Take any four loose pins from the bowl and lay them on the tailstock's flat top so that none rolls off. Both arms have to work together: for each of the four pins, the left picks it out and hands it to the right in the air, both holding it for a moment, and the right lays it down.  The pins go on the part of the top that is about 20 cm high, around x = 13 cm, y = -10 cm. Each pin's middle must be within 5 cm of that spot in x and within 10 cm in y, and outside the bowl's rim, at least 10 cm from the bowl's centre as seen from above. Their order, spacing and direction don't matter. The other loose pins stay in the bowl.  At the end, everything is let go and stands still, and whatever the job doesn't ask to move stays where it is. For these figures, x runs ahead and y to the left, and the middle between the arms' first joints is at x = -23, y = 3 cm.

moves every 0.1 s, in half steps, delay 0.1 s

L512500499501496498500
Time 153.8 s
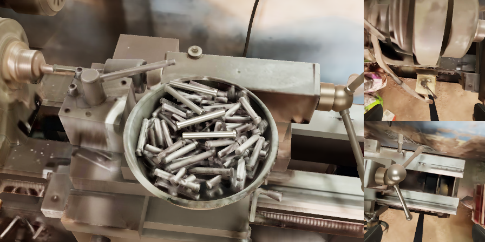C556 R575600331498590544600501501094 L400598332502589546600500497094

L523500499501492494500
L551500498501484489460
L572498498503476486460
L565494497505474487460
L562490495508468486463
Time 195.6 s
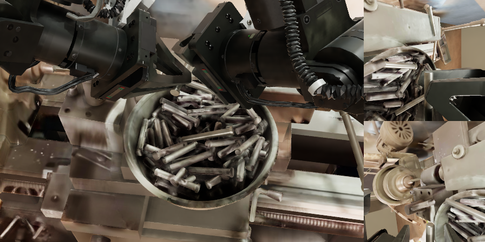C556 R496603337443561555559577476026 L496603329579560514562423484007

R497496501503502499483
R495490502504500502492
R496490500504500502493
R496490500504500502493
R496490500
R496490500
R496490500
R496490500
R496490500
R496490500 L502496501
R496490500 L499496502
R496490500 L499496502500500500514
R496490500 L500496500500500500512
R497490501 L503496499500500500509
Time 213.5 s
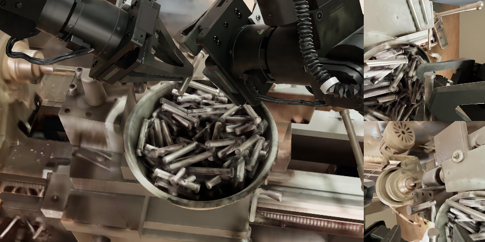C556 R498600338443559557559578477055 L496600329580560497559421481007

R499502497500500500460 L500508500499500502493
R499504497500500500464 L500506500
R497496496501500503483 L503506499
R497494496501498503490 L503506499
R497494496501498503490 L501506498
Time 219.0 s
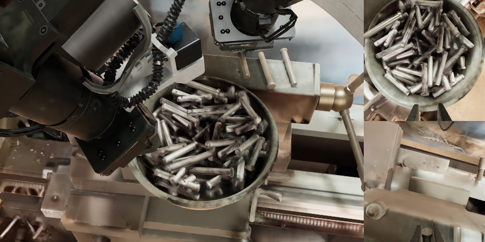C556 R515620358492594534599504512010 L486606310542587525554498416019

R522506494497500489490 L497510501
R522506494497500489490 L497510501
R522506494497500489490 L497510501
R522506494497500489490 L498510499
R522506494497500489490 L498510499
R519506494497500489490 L498510499
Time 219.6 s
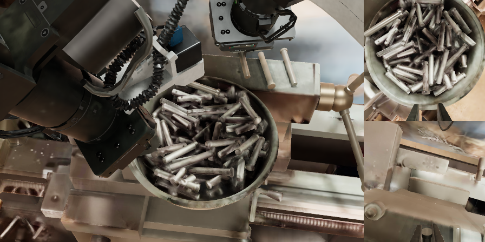C556 R515621358493594534599503512010 L485606310541588525554499416019

R517504493496500491490 L498510499
R514504491495500493490 L498510499
R512504491496500495490 L498510499
R511504492495500497490 L500508500
R511504492495500497490 L500506500
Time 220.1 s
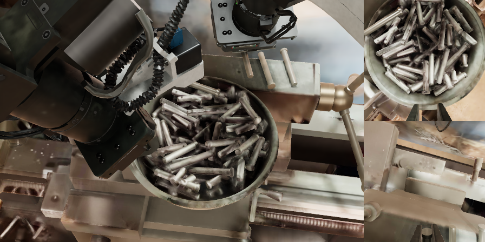C556 R516621358495594534599501513010 L485607310540588525554500416019

R509504491 L500506500
R507502490 L500506500
R509502491 L500506500
R509502491 L500506500
R509502491 L500506500
R509504491 L500504500
R509502491
R509502491
R507502490
R508506493 L503508504498500504500
R508510493 L503512506
R508512493 L504512509498498504500
R505512496 L503508511
R504508500 L502508513499496502500
R504506502 L502508513
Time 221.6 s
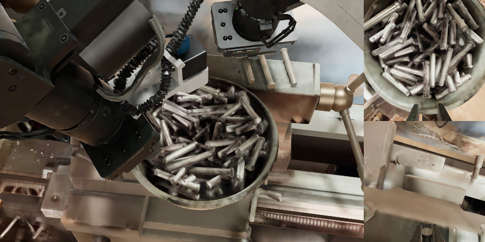C556 R517623357496595532599500513010 L486610310537590524554500416019

R504504502500500500514 L504510514499496502500
R501500503502500501514 L505512512499498502500
R503498504502500501511 L506512510497498501500
R504498502 L506512510497498501500
R504498502 L506512510496498503500
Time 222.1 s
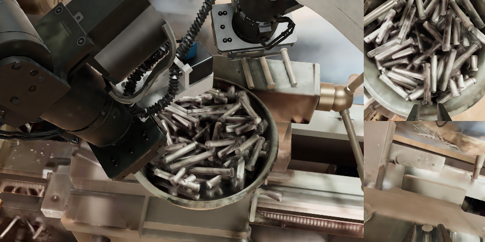C556 R517624358496594532599499513023 L486613311534591522554500416019

L506508510
R503494499 L504508509
R504492500 L504504509500498500500
R504486500 L504504509
R504480500 L504508509497498501500
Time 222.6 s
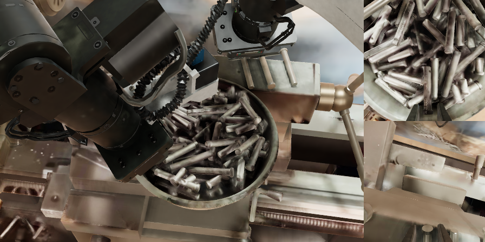C556 R517624358496594533599499513023 L487615311532592521554500416019

R504478500 L504506509
R503472499 L504508509
R505474498 L504506509500498500500
R506480497 L502502508
R507484495495502497500 L504506509498498499500
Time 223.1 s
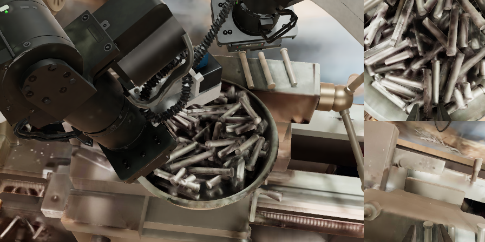C556 R516620358495593535599501513023 L487617311531593520554500416019

R506488494493502496500 L504510509497498501500
R500500500500500500500 L500500500500500500500
R500500500
R501506498
R499496502 L498500504
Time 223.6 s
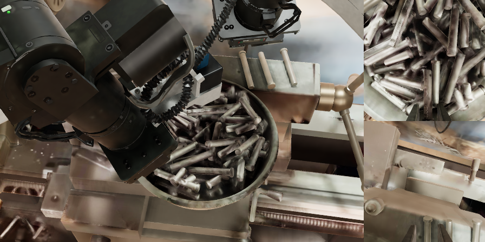C556 R516618358495593535599501513023 L488617311530593520554500416019

R499496502 L498500504
R500486500501502503500 L498502504
R498478499502502505500
R496472498501506514500 L499502502500500500486
R494468494501510523500 L499502502500500500486
R491466488503516533533 L502502501500500500489
R486462483503518540533 L502502501500500500490
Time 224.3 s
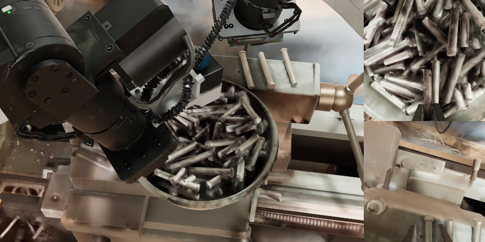C556 R516617357491593536599505512039 L487617311530593519554500416010

R486464483504520543516 L500496500500500500490
R480466487505522546500 L497490501
R476468485504522548500 L492478498498498499490
R473466483503522549500 L489464494
R471458482505520550500 L490452497497490489490
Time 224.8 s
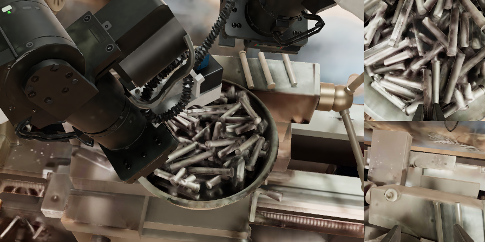C556 R515614353479590539597523501055 L487617311530594519554500416010

R468454483505520550500 L491444500495484479490
R468452483505520550500 L498450508490474467490
R467454480505520550500 L505448512488468455490
R466454479503520549500 L516444513488464446490
R466452479503520549500 L528444520487464441490
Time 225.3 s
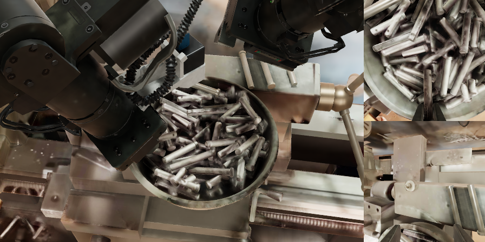C556 R513609347463581545588546488055 L484614313534592519565491425010

R463450480506518548500 L539442528489464437490
R460452476506516548500 L545440535489464435490
R462452477505516550500 L546436536489464435490
R464448478505516550500 L546428536490464433490
R465448481505514546500 L545424538491464432490
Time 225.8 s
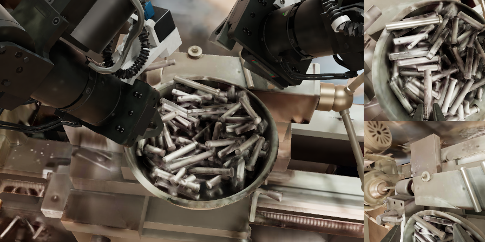C556 R510605343453572552575563480055 L487613319549584522576471442010

R465448481505512541500 L545422538493466433490
R467452485505508532500 L544420537494466431490
R473458488503506524500 L543418539494466431490
R475464491502502517500 L538416534494464431490
R479470493502502513500 L535412532497464430490
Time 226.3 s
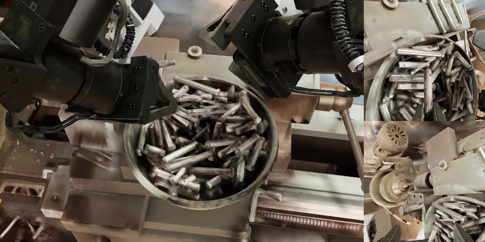C556 R505600338446563555562574476055 L491611326563572529577447465010

R479476498503502511500 L531414526499468434490
R476478498506502510500 L526414523502472437490
R476482503507502508500 L522414519505480448490
R476488507505502507500 L517416514508488459490
R479492509505504507500 L514420512511492467490
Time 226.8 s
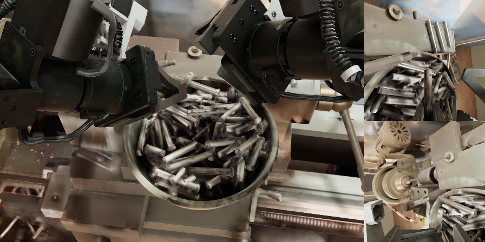C556 R502599336444562555561576477055 L494610329571559537568429483010

R480498512503504506500 L510426507512496473490
R478502511502504505500 L507430504513498475490
R480500512502502505500 L505434503514498478490
R480502512502502505500 L505436503513500480490
R482506513 L506436501513500480490
